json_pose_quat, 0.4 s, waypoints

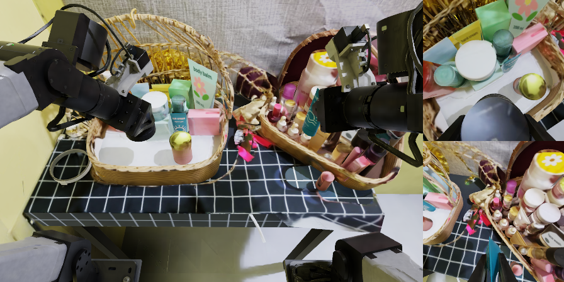R 239 -195 233, 71 16 -69, 20 -98 -3, 14. L 282 159 169, 49 -28 -82, -51 -86 -1, 65. Camera -90 0 551, 62 1 -78, 1 -100 0
{"right": {"position": [0.239, -0.195, 0.233], "rotation": [0.053, -0.915, -0.086, -0.392], "gripper": 0.014}, "left": {"position": [0.282, 0.159, 0.169], "rotation": [0.072, 0.920, -0.257, 0.288], "gripper": 0.065}}

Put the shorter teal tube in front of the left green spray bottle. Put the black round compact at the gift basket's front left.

{"right": {"position": [0.251, -0.157, 0.222], "rotation": [0.043, -0.911, -0.095, -0.399], "gripper": 0.000}, "left": {"position": [0.280, 0.209, 0.145], "rotation": [0.072, 0.921, -0.263, 0.277], "gripper": 0.052}}
